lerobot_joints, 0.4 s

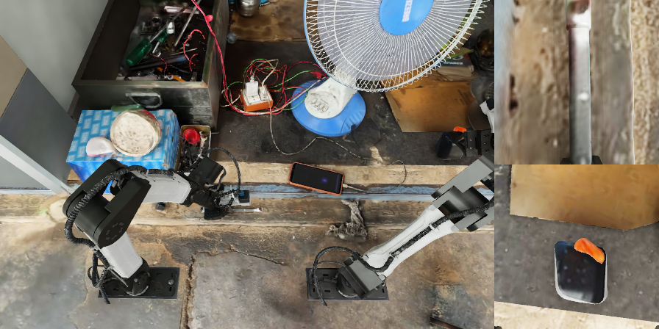R joints -55 129 121 -60 -30 -57, 367 -659 145, 61 1 -80, 12 -99 8, 93. L joints -35 101 40 -9 23 50, 221 43 -31, 2 -50 -87, -100 -2 -2, 12. Camera -109 -33 855, 49 2 -87, 1 -100 -2
{"right_j1.pos": -55.0, "right_j2.pos": 128.8, "right_j3.pos": 121.2, "right_j4.pos": -59.6, "right_j5.pos": -30.3, "right_j6.pos": -57.3, "right_grip.pos": 99, "left_j1.pos": -34.9, "left_j2.pos": 101.3, "left_j3.pos": 39.8, "left_j4.pos": -9.0, "left_j5.pos": 23.4, "left_j6.pos": 50.1, "left_grip.pos": 13}

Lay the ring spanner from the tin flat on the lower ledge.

{"right_j1.pos": -55.0, "right_j2.pos": 128.8, "right_j3.pos": 121.2, "right_j4.pos": -59.6, "right_j5.pos": -30.3, "right_j6.pos": -57.3, "right_grip.pos": 100, "left_j1.pos": -34.9, "left_j2.pos": 101.3, "left_j3.pos": 39.8, "left_j4.pos": -8.6, "left_j5.pos": 22.9, "left_j6.pos": 50.1, "left_grip.pos": 29}
